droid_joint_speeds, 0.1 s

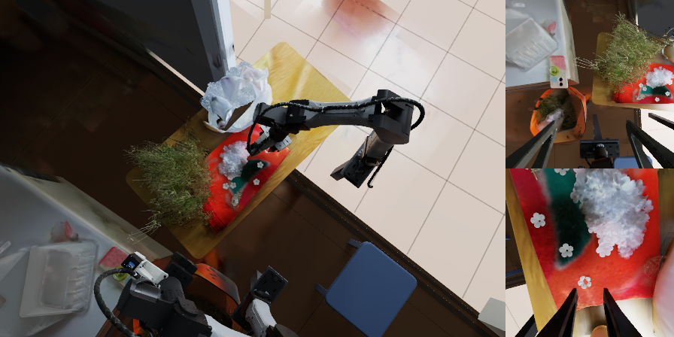R joints 27 99 64 -40 -15 -47, 303 -110 54, 11 34 -93, 97 -26 2, 36. L joints 12 77 98 -84 6 12, 274 352 300, 46 0 -89, -2 -100 -1, 93. Camera 183 116 1089, 10 -13 -99, -78 -63 0

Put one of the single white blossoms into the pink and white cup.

[0.00, 0.00, 0.00, 0.00, 0.00, 0.00, 0.61, 0.00, 0.00, 0.00, 0.00, 0.00, 0.00, 0.00]
